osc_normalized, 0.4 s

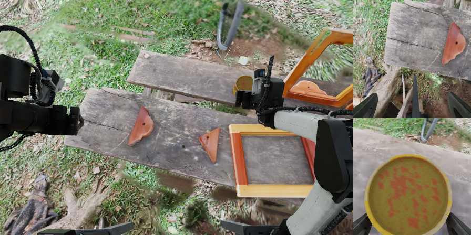R 517 -306 32, 76 0 -65, 0 -100 0, 94. L 310 301 239, 36 0 -93, -7 -100 -3, 93. Camera 93 2 699, 43 -1 -90, -2 -100 0

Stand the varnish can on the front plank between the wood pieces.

[0.000, 0.000, 0.000, 0.000, 0.000, 0.000, -1.00, -0.006, -0.003, 0.001, 0.006, -0.003, -0.007, -0.99]
